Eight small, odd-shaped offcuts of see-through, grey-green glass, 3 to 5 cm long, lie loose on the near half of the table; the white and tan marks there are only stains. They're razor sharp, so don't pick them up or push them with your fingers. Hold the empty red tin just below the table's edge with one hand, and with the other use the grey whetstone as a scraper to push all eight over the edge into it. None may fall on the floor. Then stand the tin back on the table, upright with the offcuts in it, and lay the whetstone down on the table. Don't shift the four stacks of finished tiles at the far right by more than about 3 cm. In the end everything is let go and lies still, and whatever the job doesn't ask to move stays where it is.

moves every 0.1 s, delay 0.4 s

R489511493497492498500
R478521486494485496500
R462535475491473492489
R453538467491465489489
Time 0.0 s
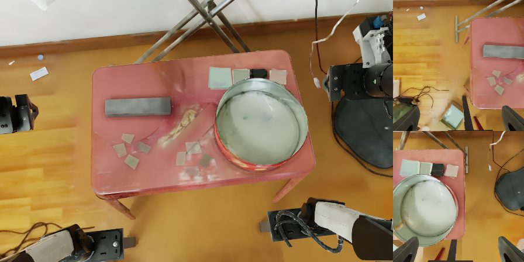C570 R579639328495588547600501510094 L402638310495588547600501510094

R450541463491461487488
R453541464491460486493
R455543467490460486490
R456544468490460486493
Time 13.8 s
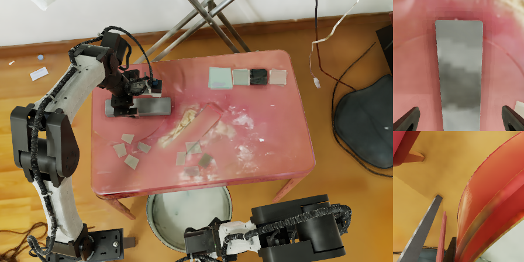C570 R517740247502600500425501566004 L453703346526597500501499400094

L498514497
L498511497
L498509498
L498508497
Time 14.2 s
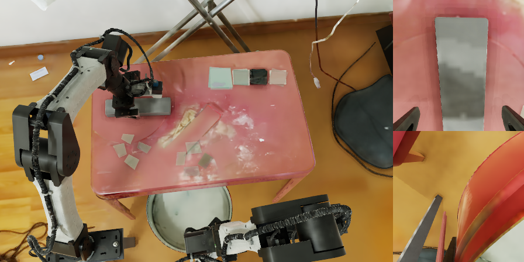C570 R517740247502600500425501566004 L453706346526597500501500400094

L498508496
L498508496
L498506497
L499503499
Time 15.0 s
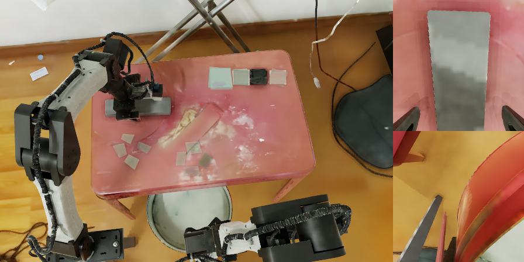C570 R517740247502600500425501566004 L453709345526597499503499400094

hold
L499500500500500500460
L499500500500500500460
L499500500500500500460
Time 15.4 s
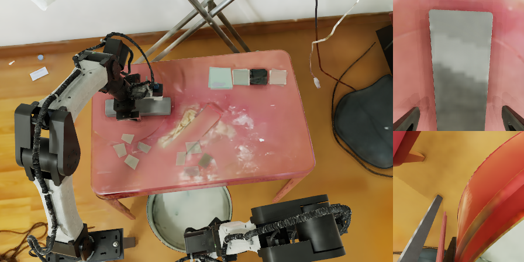C570 R517740247502600500425502566004 L453709345526597500503499400094

L499500500500500500460
L499500500500500500460
L499500500500500500460
L499500500500500500460
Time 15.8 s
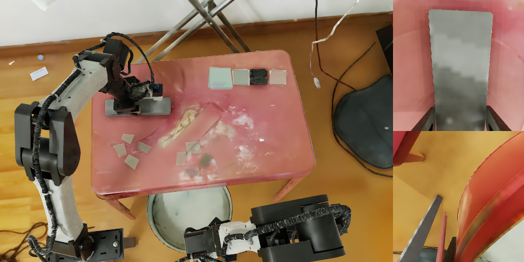C570 R517740247502600500425502566004 L453709345526597500503499400054

L499489500
L499478500
L499467500
L499456500
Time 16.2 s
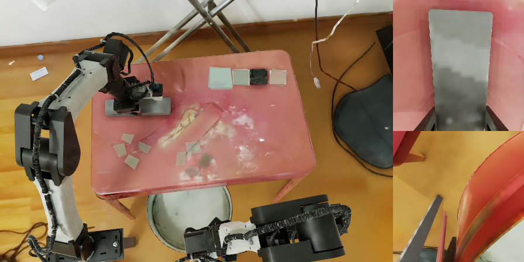C570 R517740247502600500425502566004 L453709345526597500503499400052

L501458503
L502466503503500498490
L501474500
L501477500
L502476501503500498490
L502476502503500498490
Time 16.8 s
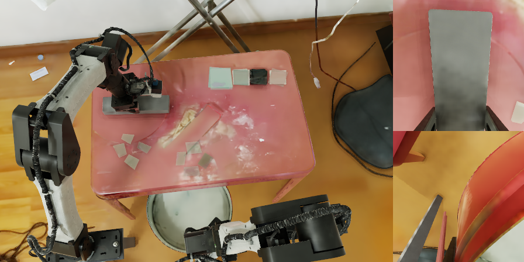C570 R517740247502600500425502566004 L452704345524597498504497400052

L502477503503500498490
L502478504504500498490
L502482504504500498490
L502486502503500498490
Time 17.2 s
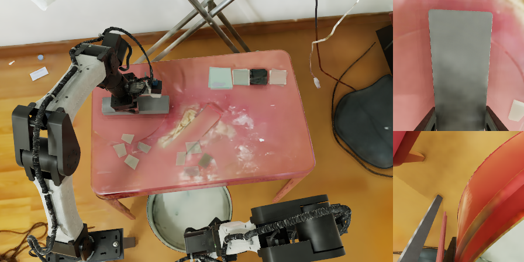C570 R517740247502600500425502566004 L452704344524597496504495400052

L502490502503500498490
L502494502
L502498502
L502501501
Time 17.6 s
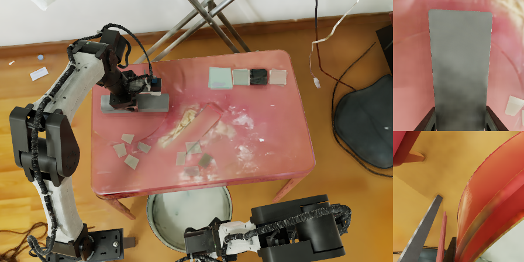C570 R517740247502600500425502566004 L452701345524597497504497400052

L501502501
L501502501
L501503501
L501503501
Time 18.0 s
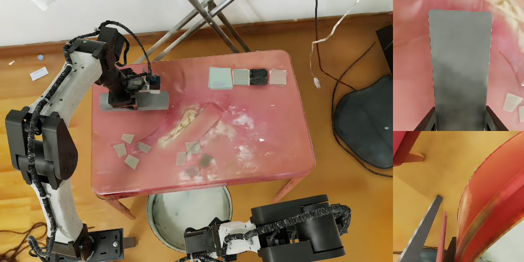C570 R517740247502600500425502566004 L452698345525597500504499400052

L500503501
L500503501
L500503500
L500503499
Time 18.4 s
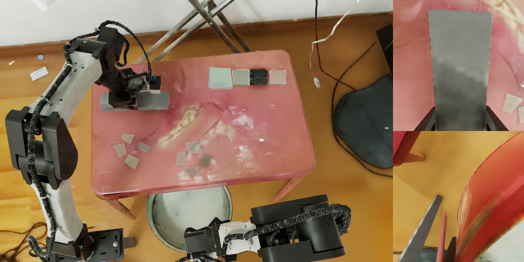C570 R517740247502600500425502566004 L453698345525597499503499400052

L499503498
L499502498
hold
hold
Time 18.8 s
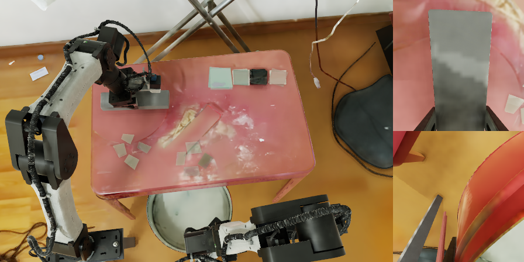C570 R517740247502600500425502566004 L453698346526597501503500400052

hold
L494499491501491501490
L487498483503481502490
L480496474505469504490
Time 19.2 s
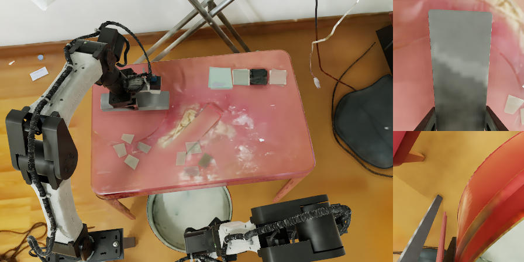C570 R517740247502600500425502566004 L453698345526597500503499400052

L476491476509462505490
L474490483513457506490
L473492487514454507490
L472495490514453508490
L472496490513452508490
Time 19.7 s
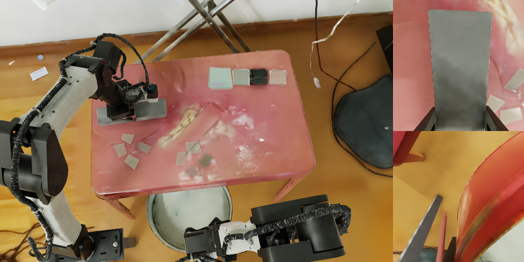C570 R517740247502600500425502566004 L450699335524597502520497402052

L472496489513452508490
L471495488514451508490
L468496488514452509490
L466496489513453509490
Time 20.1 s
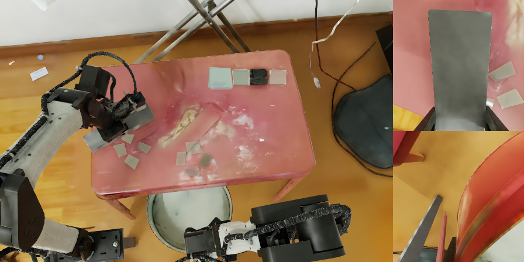C570 R517740247502600500425502566004 L442697323514597518557507418052

L461503496510457510490
L457509502508462510490
L458514508504470510490
L459516511503476509490
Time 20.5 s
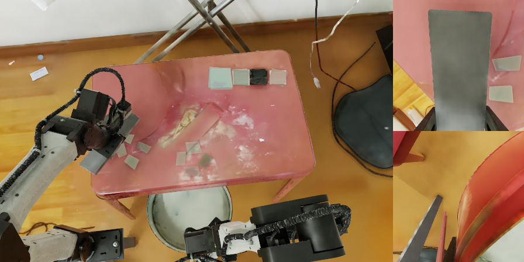C570 R517740247502600500425502566004 L436696313500596526585514450052

L468510515504483509490
L477509514503489509490
L484507512502494509490
L485506511502495509490
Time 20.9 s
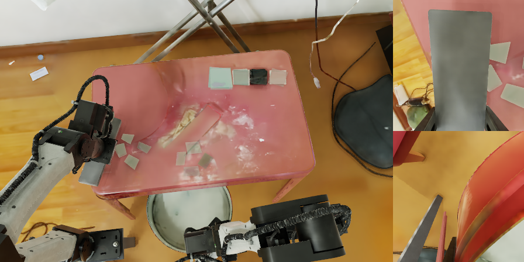C570 R517740247502600500425502566004 L429699308488596525596517479052

L485505511502495509490
L485505511502495509490
L486503510502496508490
L488499508503497506490
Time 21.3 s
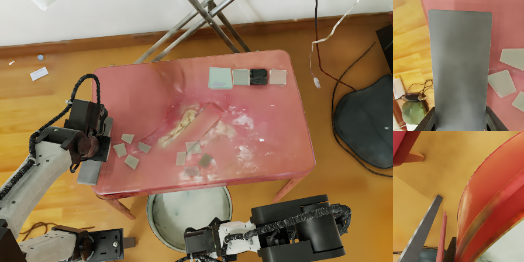C570 R517740247502600500425502566004 L425700309486596525597518486052

L491496506503498505490
L495497504502499503490
L498498502
hold
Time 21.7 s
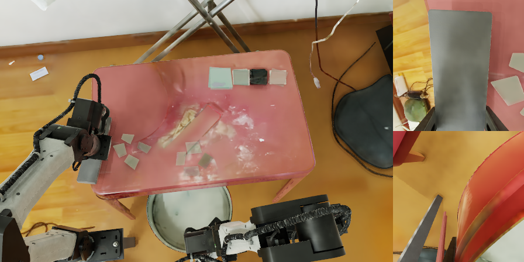C570 R517740247502600500425502566004 L423702310481595524597522489052

hold
hold
hold
L501505500
